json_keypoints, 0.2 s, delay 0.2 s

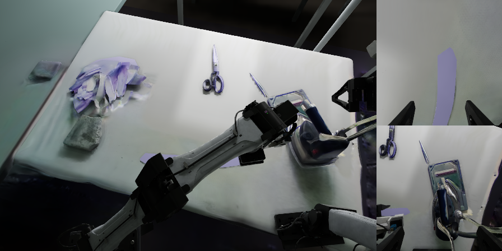R 275 -353 296, 44 2 -90, -1 -100 -3, 95. L 229 -137 78, 3 -9 -100, -100 -5 -3, 65. Camera 68 54 701, 39 -3 -92, -9 -100 0
{"right": {"points": [223.1, -355.5, 403.9, 276.0, -296.0, 297.4, 275.0, -410.5, 294.5]}, "left": {"points": [224.8, -125.9, 197.3, 186.6, -138.9, 76.5, 271.2, -134.4, 79.1]}}

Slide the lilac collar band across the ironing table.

{"left": {"points": [221.8, -124.3, 193.5, 179.7, -132.7, 73.8, 263.9, -129.7, 73.6]}}
